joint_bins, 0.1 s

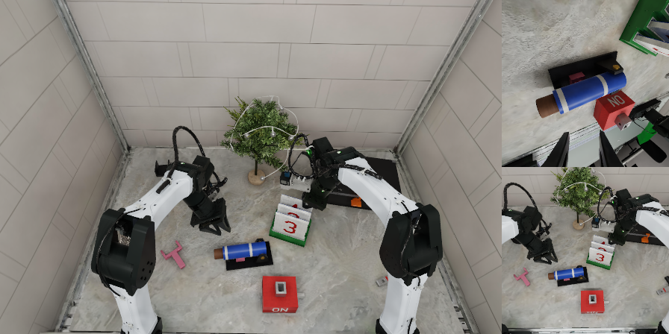R joints 21 112 100 -67 -12 -49, 376 -126 148, 9 24 -97, -94 34 0, 10. L joints -16 105 83 -69 30 -20, 292 128 135, -16 -46 -87, 8 -89 46, 30. Camera -129 54 922, 65 -1 -76, 0 -100 1

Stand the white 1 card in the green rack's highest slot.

128 128 128 128 128 128 64 128 128 128 128 128 128 83
